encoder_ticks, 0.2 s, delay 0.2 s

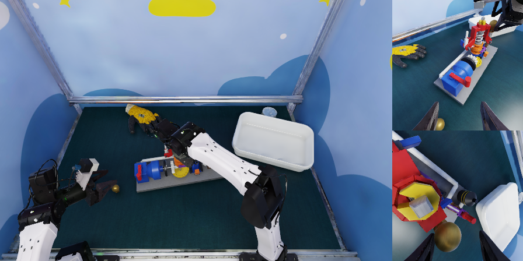R joints 48 112 109 -74 31 -5, 343 -59 195, 51 -21 -84, 60 -61 52, 53. L joints 17 42 32 -31 55 35, 235 235 196, 66 -65 -38, -71 -71 0, 52. Camera -125 -58 883, 64 -1 -77, -1 -100 0
2594,3321,3287,1202,2401,1995,53,2245,2528,2410,1698,2678,2447,52

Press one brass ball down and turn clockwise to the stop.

2575,3358,3337,1198,2401,1828,55,2245,2528,2410,1698,2678,2447,52
